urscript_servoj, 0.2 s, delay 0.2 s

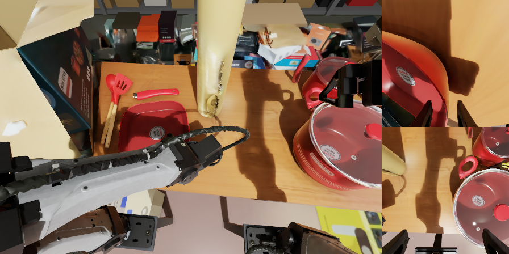R joints -12 77 97 -84 -5 -12, 272 -270 310, 45 0 -89, 2 -100 1, 93. L joints -51 89 45 -46 -30 21, 208 103 42, 38 32 -87, -86 -22 -46, 33. Camera 53 8 563, 47 7 -88, 7 -100 -4
servoj([-0.2067, 1.3404, 1.6960, -1.4701, -0.0954, -0.2052]) # right
rq_move(0) # right
servoj([-0.8946, 1.5615, 0.7792, -0.8073, -0.5182, 0.3713]) # left
rq_move(165) # left

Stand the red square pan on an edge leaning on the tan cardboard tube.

servoj([-0.8531, 1.5945, 0.7369, -0.7326, -0.5210, 0.4179]) # left
rq_move(169) # left
